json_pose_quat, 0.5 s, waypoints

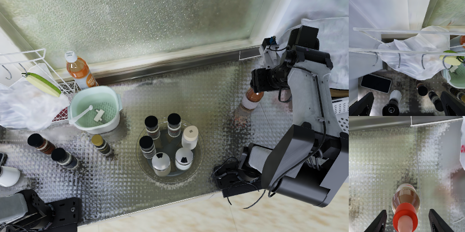R 235 -411 136, 42 -4 -91, -9 -100 0, 59. L 280 361 299, 46 1 -89, 0 -100 -1, 94. Camera -107 -55 742, 43 -9 -90, -21 -98 0
{"right": {"position": [0.235, -0.411, 0.136], "rotation": [0.009, 0.976, -0.043, 0.215], "gripper": 0.059}, "left": {"position": [0.280, 0.361, 0.299], "rotation": [0.006, -0.972, 0.000, -0.235], "gripper": 0.094}}

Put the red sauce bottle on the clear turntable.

{"right": {"position": [0.235, -0.410, 0.129], "rotation": [0.011, 0.975, -0.042, 0.216], "gripper": 0.020}, "left": {"gripper": 0.095}}
